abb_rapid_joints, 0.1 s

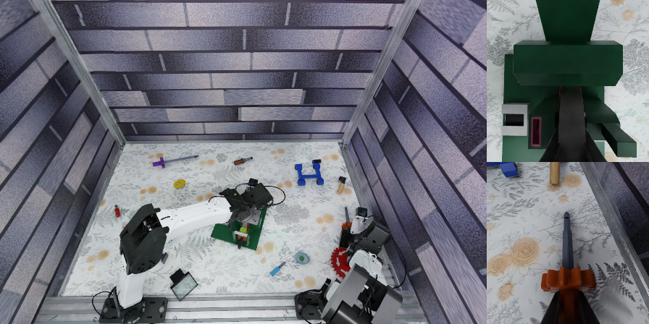R joints -41 63 15 1 -17 -20, 233 -445 51, 68 -21 -71, -27 -96 3, 19. L joints -57 115 92 -45 -18 -37, 293 -60 105, 44 -12 -89, -30 -95 -2, 20. Camera -115 -36 903, 63 -1 -78, -2 -100 0
T_ROB_R: MoveAbsJ [-40.8,63.5,14.5,1.1,-16.9,-20.0], vmax, fine, tool0;
T_ROB_R: g_MoveTo 19.0;
T_ROB_L: MoveAbsJ [-57.2,115.5,91.6,-45.1,-17.8,-37.1], vmax, fine, tool0;
T_ROB_L: g_MoveTo 20.1;

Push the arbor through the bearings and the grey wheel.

T_ROB_R: MoveAbsJ [-40.8,61.0,17.0,-0.6,-17.1,-20.0], vmax, fine, tool0;
T_ROB_R: g_MoveTo 0.0;
T_ROB_L: g_MoveTo 0.2;
